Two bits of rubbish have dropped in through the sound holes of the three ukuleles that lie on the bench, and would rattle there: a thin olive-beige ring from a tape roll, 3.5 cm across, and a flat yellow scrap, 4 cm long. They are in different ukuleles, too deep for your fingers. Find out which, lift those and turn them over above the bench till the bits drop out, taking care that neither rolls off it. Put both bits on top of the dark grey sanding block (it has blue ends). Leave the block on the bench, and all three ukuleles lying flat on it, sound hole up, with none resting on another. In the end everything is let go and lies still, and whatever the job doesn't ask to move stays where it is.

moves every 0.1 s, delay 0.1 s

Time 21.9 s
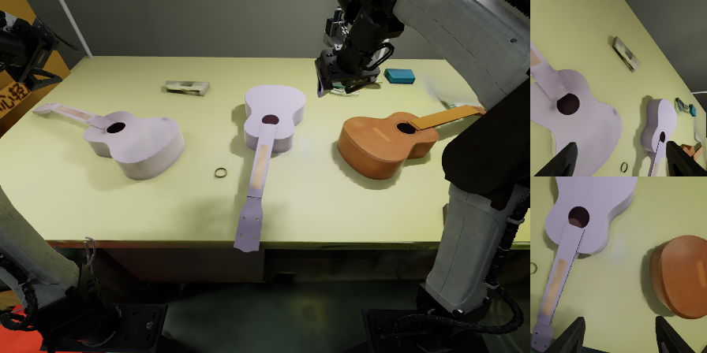C550 R532582379491591541597499523062 L394569388522566572576442529079

R426524518506500501500 L543495430486517532500
R425525513506501501500 L537501425485518532500
R425526509506501502500 L533504422485518532500
R427529503506501502500 L525507423485518530500
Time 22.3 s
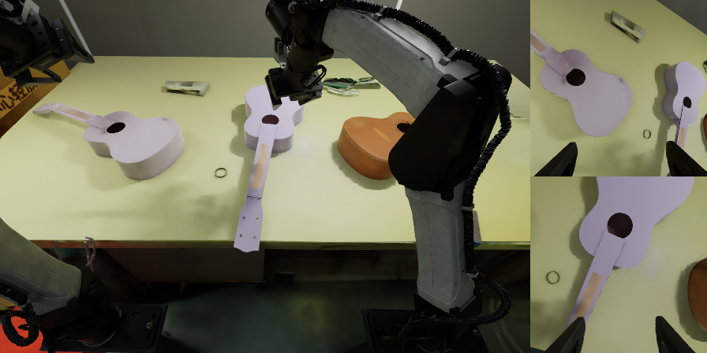C550 R510591380489590541596499528062 L407565371515575564592466518079

R428531499506501502500 L519507425486518528500
R429535495506501502500 L511509438487514524500
R430537492506500503500 L506511449488511520500
R438542489506501502500 L500511466490507513500
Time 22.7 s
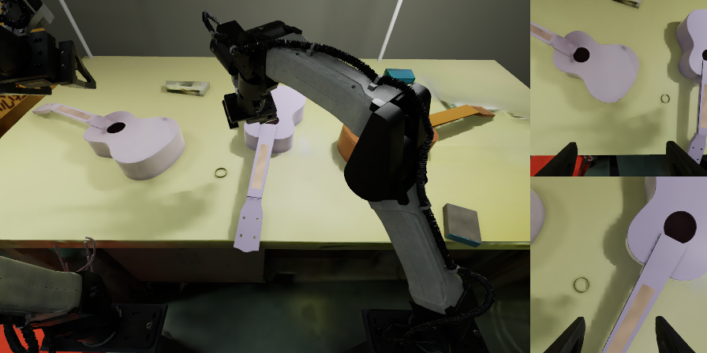C550 R484606375487590542594499534062 L415563350506583556600493501079

R444546489505501502500 L495511478492503508500
R460546495505503502500 L495509486494501505500
R475550500504503501500 L497508489495500504500
R490537506504504501500 L498506490496500503500
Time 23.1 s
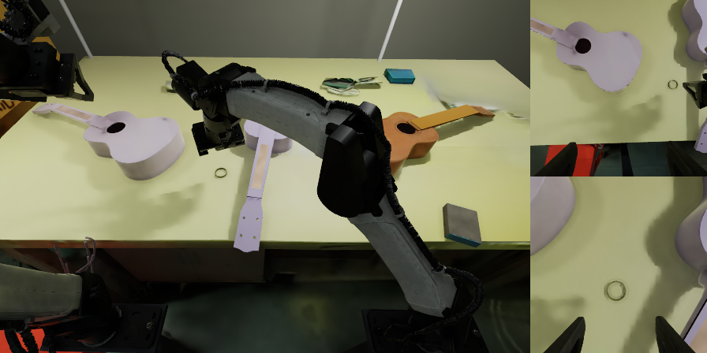C550 R470617370484589543593499536062 L415564347503585553600497498079

R496520511505504502500 L498506490496500503500
R497506513506504503500 L498506491496500503500
R497500511506504503500 L498506491496500502500
R499498508505503502500 L498506491496499502500
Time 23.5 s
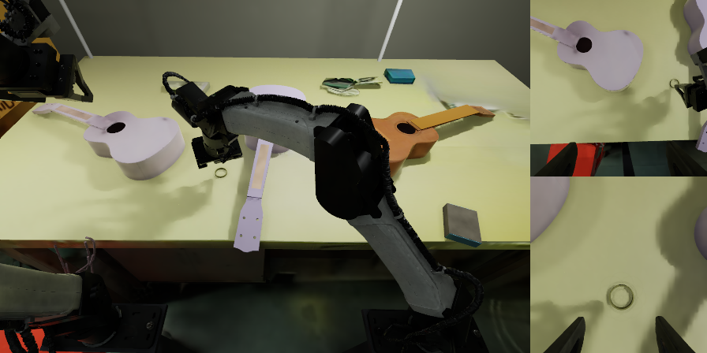C550 R468625369484589543593499536062 L415564347503585552600498498079

R500496507504503501500 L498506491497499502500
R500494507504503501500 L499505492497500502500
R500493507504503501500 L498505492497499502500
R500493507504503501500 L499504492497499502500
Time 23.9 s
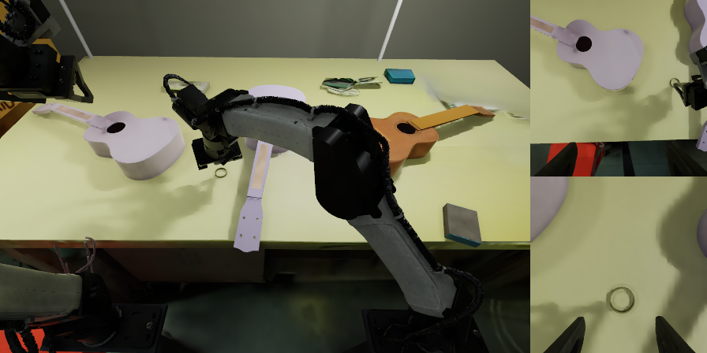C550 R468626370484588544594500535062 L415565347503586552600498498079

R500493507504503501500 L499504492497500502500
R500493507504503501500 L498504492497499502500
R500493506503502501500 L498504492497499502500
R500494505502501501500 L499504492497499502500
R499495503 L498504492497499502500
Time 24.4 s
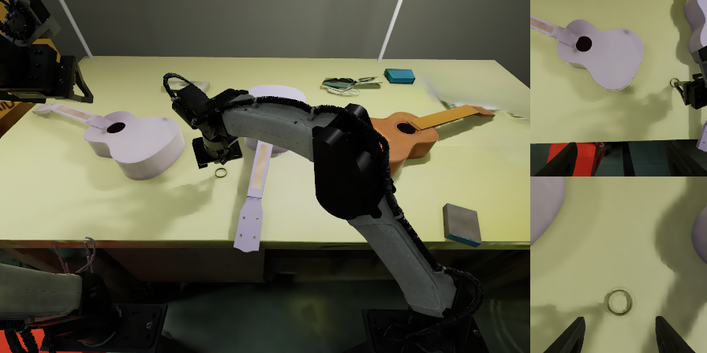C550 R469626371485588546594499534062 L415565347503586552600498498079

R498495502 L498504492497499502500
R499495502 L498504492497499502500
R499495502 L498504492497499502500
R499495502 L498504492497499502500
R499495502 L498504492497499502500
R499495502 L498504492497499502500
R499495502 L498504492497499502500
R499495502 L499504493498500502500
R499495502 L499503494
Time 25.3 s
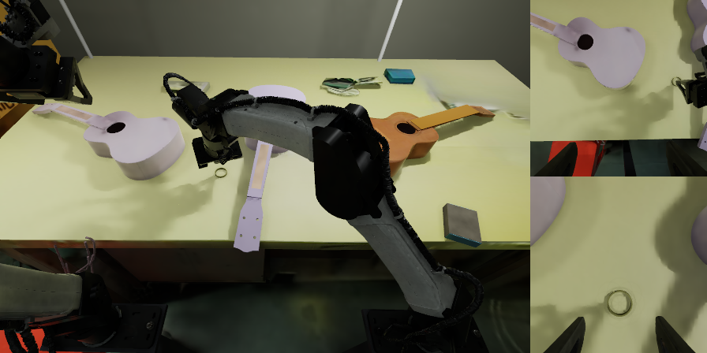C550 R469625371485588546594499534062 L414565346501586550600499498079

R499495502 L500501495
R499495502 L500500497
R499495502 L501500497
R499495502 L501500498
R499495502 L500500498
R499495502 L500500498
R499495502 L501500498
R499495502 L501500498
R499495502 L501500498
R499496502 L501499498
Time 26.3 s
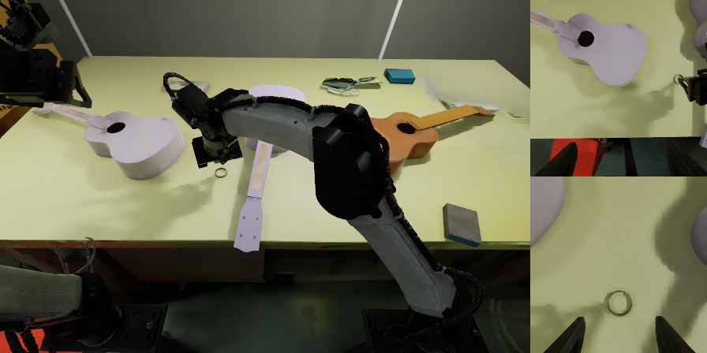C550 R468625371485587546594499534062 L414566345501587550600500498079

R500498501 L501499498
L501499498
L501499498
L501499498
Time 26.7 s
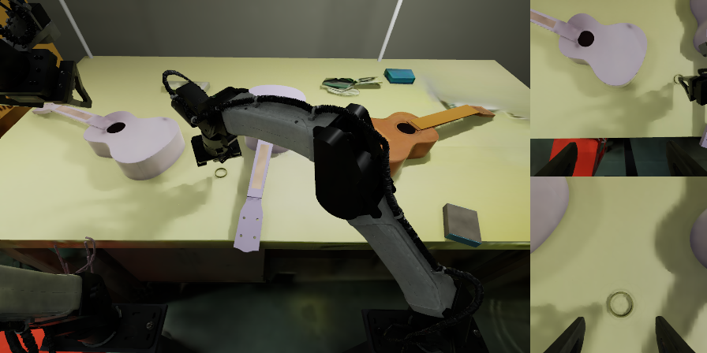C550 R468624371484587547594499534062 L414566345501587550600500498079

R502511498 L501499498
R503522497499501499500
R504540493496500497500
R503550490493500496500
R501547492494500498500
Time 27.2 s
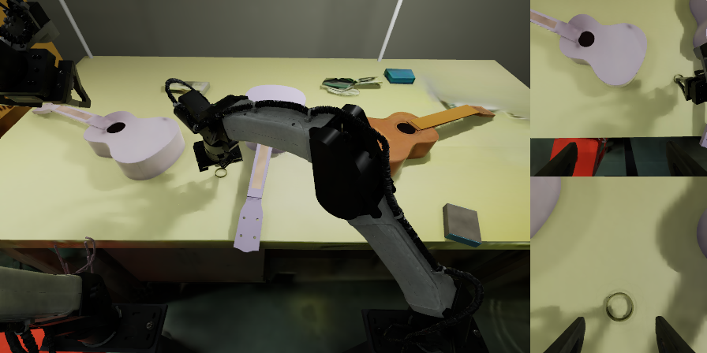C550 R469630371485587546594499533062 L414565345501587550600500498079

R501550492495500498500
R503551490494499497500
R503548491494499497500
R502540492495499497500
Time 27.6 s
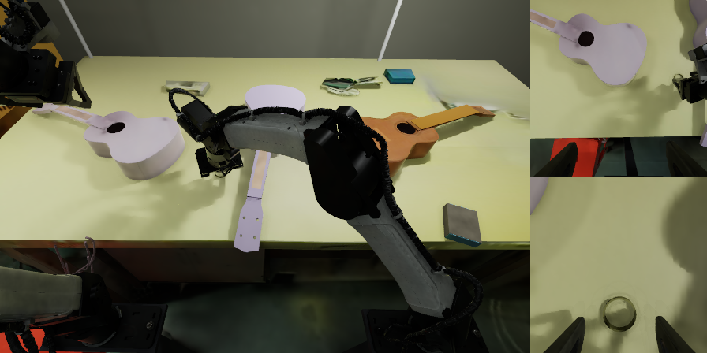C550 R469635371485587546594499533062 L414566345501587550600500498079

R501535492495499497500
R503532491494499497500
R504532490494499497500
R504531490494499497460
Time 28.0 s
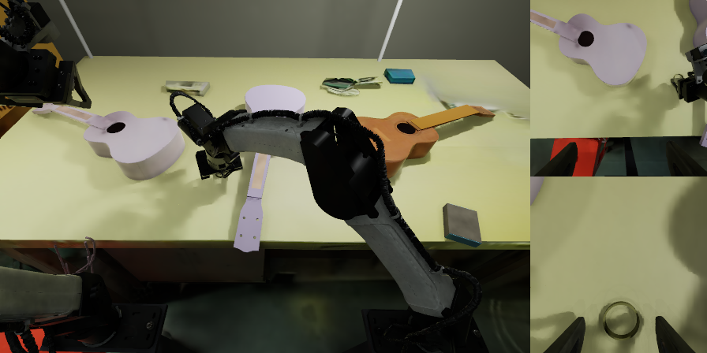C550 R468637371484587547595500533062 L414566345501587550600500498080

R504531489494499496460
R504531489494499496480
R505531489494499496500
R505531489494499496500
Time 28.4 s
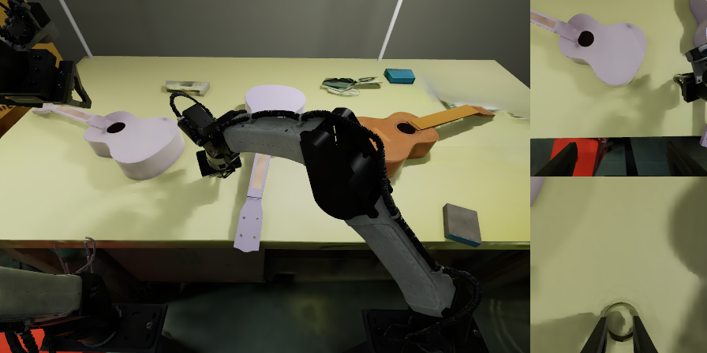C550 R468637372484587547595500533023 L414566345501587550600500498080

R505531489494499496500
R504521491495499497500
R503512493496499497500
R503510494497499497500
R503510494497499497500
R503510494497499497500
R503510494497499497500
R503510494497499497500
R503510495497499498500
R503509495497499498500
R503509495497499498500
R503509495497499498500
R503509495497499498500
R503509495497499498500
R503509495497499498500
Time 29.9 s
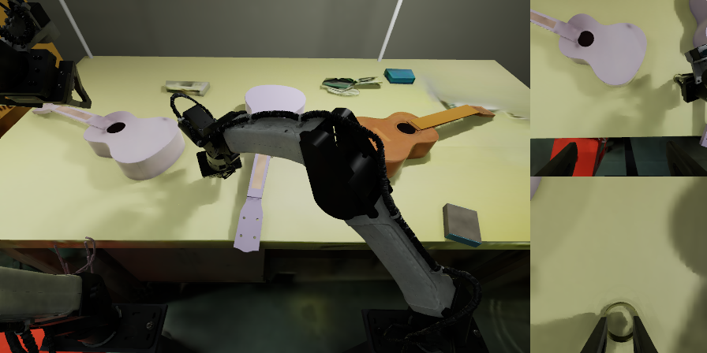C550 R468637371484587547595500533023 L414566345501587550600500498080

R502508495497499498500
R502505496
R502505496
R502505496
R502505496
R502505497
R502505497
R501504497
R501504497
R501504498
R501504498
R501504498
R501504498
R501504498
R501504498
R501504498
R501504498
R501504498499500499529
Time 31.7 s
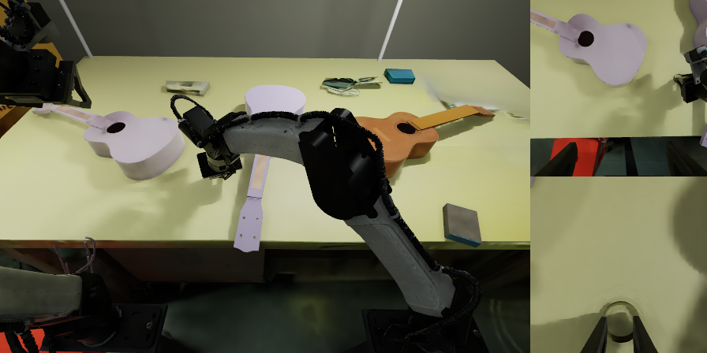C550 R468638371485588546594499533023 L414566345501587550600500498080

R501504498499500499529
R501504498499500499516
hold
R499499502
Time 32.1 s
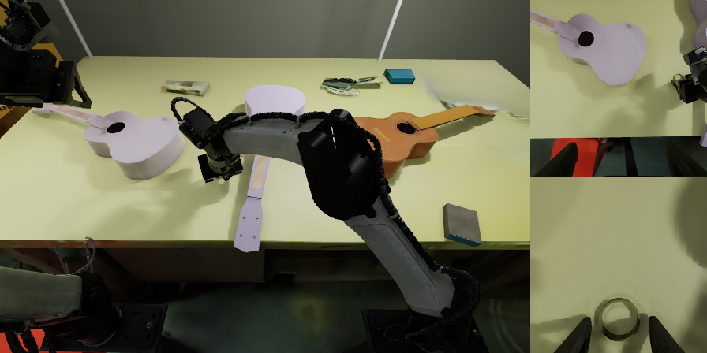C550 R469640370486589544594499533051 L414566345501587550600500498080

R499498502
R500505500
R501511497500500500500
R501513496
R502515495
R503515495
R504515494
R504515494
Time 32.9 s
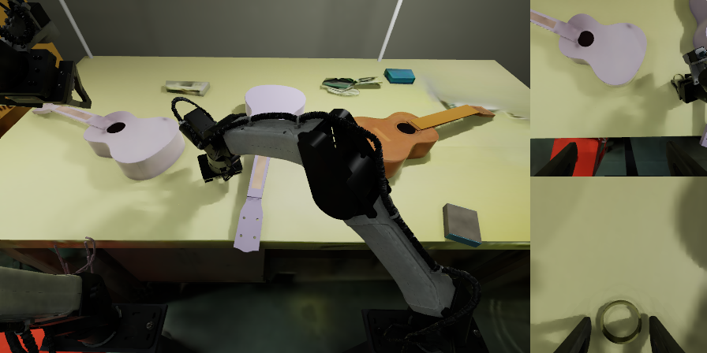C550 R468640370484588545594500533051 L414566345501587550600500498080

R504515493
R505515494
R505515494
R505515493
R505515494
R504515493
R504515493
R505515494
R505515494
R505515494
R505515494
R505515493
R505515494499500497470
R505515493499500497470
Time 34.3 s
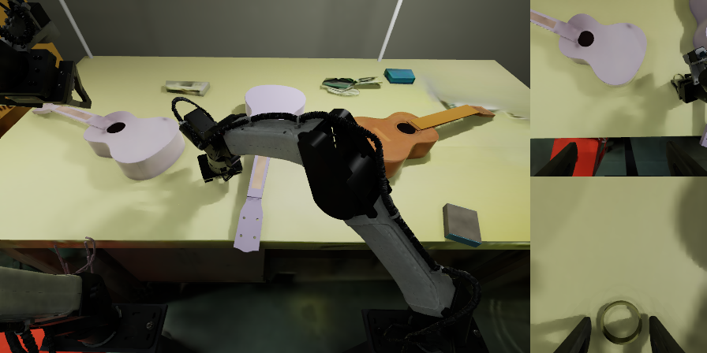C550 R468640370484588545594500533045 L414566345501587550600500498080

R505515493499500497484
R505515493498500497489
R505515493498500497489
R505515493498500497489
R500491497500500498490
R496467502501500500490
R502440505502501501490
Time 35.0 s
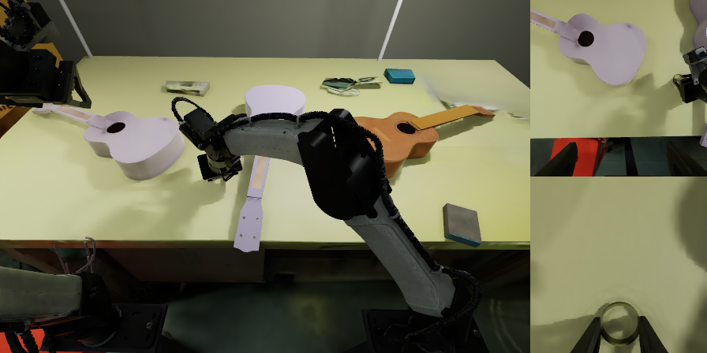C550 R469639370485588544594499533033 L414566345501587550600500498080

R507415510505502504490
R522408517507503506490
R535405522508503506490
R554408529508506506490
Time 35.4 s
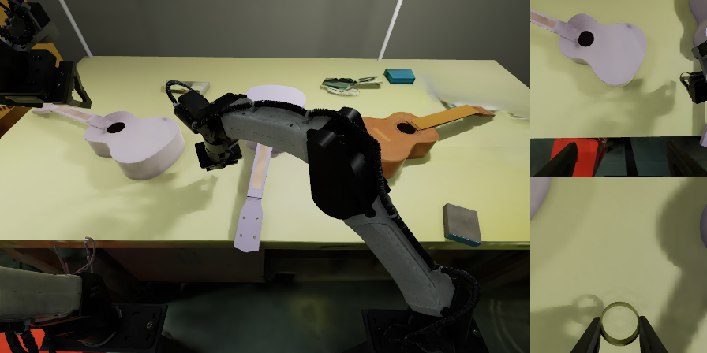C550 R473627371488590541595498532033 L414566345501587550600500498080

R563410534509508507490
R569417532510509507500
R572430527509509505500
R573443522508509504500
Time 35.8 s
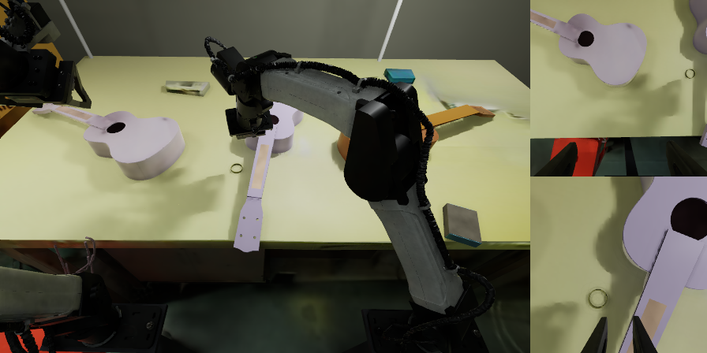C550 R495611382492589544598499521022 L414566345501587550600500498080

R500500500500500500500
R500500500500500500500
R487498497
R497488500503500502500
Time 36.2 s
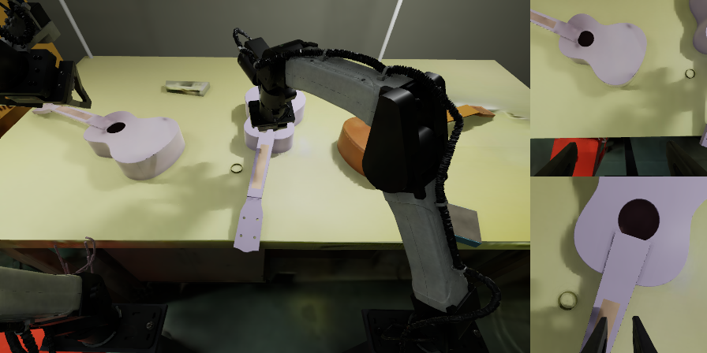C550 R502613383495591541598497518022 L414566345501587550600500498080

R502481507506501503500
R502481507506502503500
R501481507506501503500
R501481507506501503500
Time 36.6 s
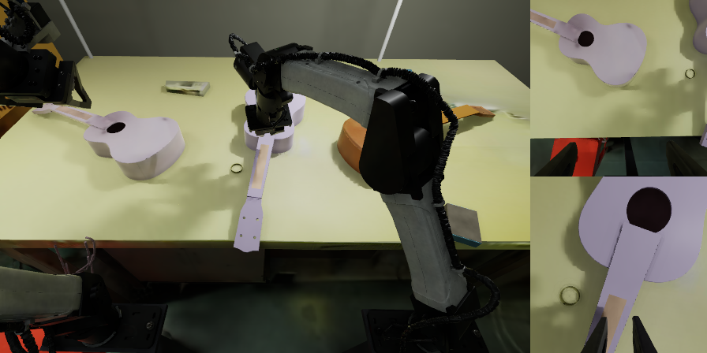C550 R501614382495592540598497519022 L414566345501587550600500498080

R501481507506501503500
R488477506513509503528
R475473504519516502528
R460475499526524503514
R445477493531529505500
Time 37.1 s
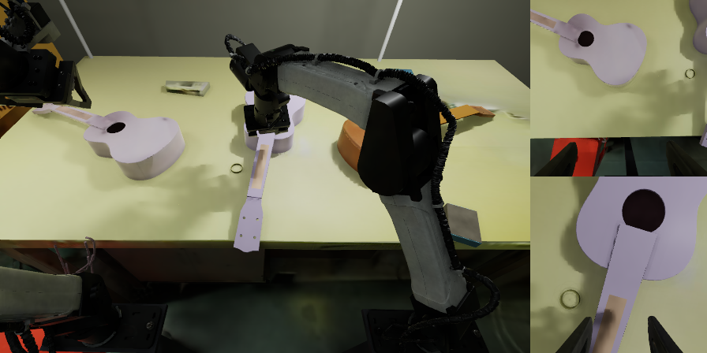C550 R499613381499590544599495512049 L414566345501587550600500498080

R446488497533532507500
R456497503533536508500
R477507513529534507500
R493511518525532504500
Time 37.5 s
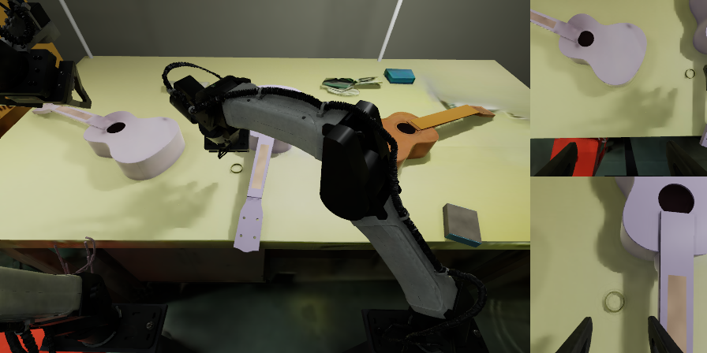C550 R477618375511576564599497486049 L414566345501587550600500498080

R507508517519525501500
R510501514516519500500
R512491508512513499500
R508482507511509500500
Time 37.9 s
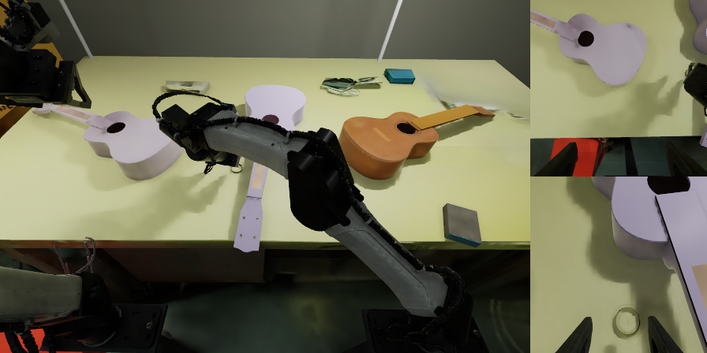C550 R478626378524571567595498469049 L414566345501587550600500498080

R505479507510506501500
R504481506509504500500
R504483505508504500500
R504483505508503500500
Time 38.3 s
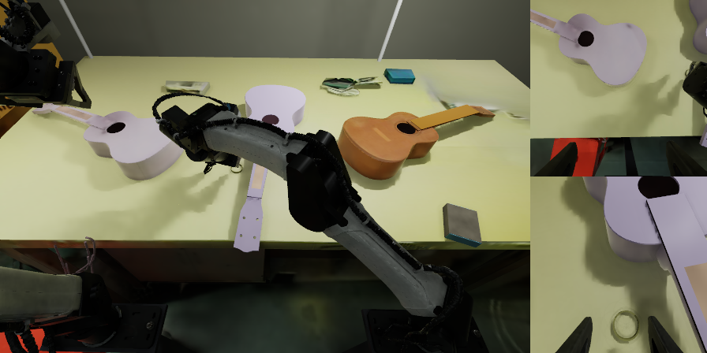C550 R479626378526569568594499465049 L414566345501587550600500498080

R503483505508503500500
R503483505508503499500
R503481506508503500500
R502481506508503500500
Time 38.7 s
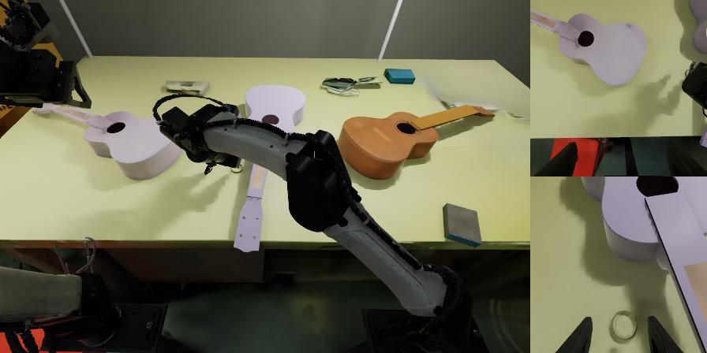C550 R479626378526569567594499465049 L414566345501587550600500498080

R502481506508503500500
R502481506508503500500
R502482506508503500500
R502483505508503500500
R502483505508503500500
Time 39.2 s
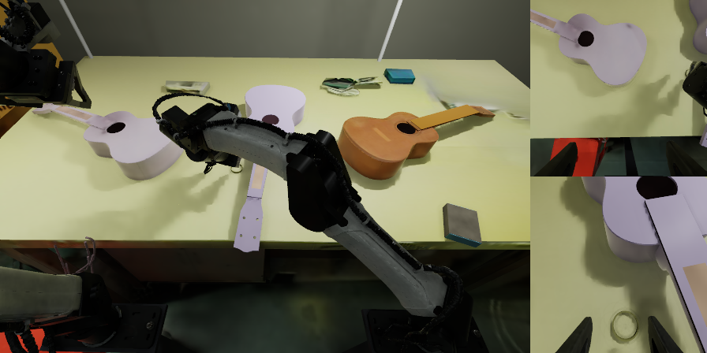C550 R479625378526569568594499465049 L414566345501587550600500498080

R502485502508503501500
R502486499508504502500
R501495497507503503500
R496493497508503506500
R491488500510502508500
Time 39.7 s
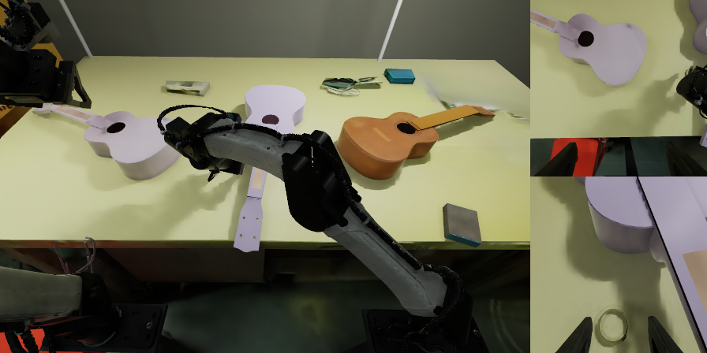C550 R483634376531570564593492463049 L414566345501587550600500498080

R486480505512502510500
R486484506511501509500
R489496505509501507500
R492498503507501505500
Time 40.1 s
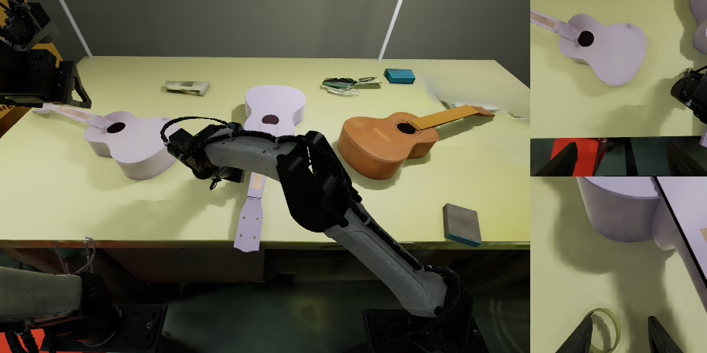C550 R482638375531569565592494462049 L414566345501587550600500498080

R492500503506501505500
R492500502505500505500
R493499501504500505500
R493499500503500504500
